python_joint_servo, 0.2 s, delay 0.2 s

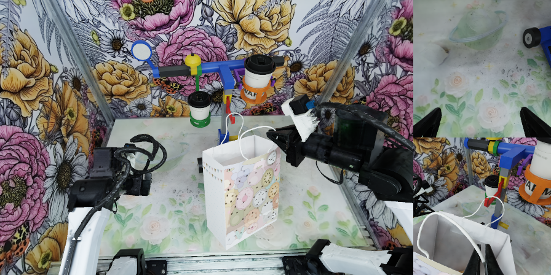R joints 38 67 103 -58 -5 -2, 231 -106 458, 67 64 -38, 69 -72 -1, 7. L joints 2 54 66 -67 5 8, 234 296 236, 57 -8 -82, -14 -99 0, 94. Camera -109 72 860, 64 -2 -77, -3 -100 0
right.servo_j([0.657, 1.170, 1.794, -1.018, -0.093, -0.035])
right.gripper.move(0.007)
left.servo_j([0.028, 0.950, 1.146, -1.164, 0.087, 0.133])
left.gripper.move(0.094)

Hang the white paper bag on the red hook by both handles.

right.servo_j([0.577, 1.301, 1.811, -0.983, -0.207, -0.106])
right.gripper.move(0.001)
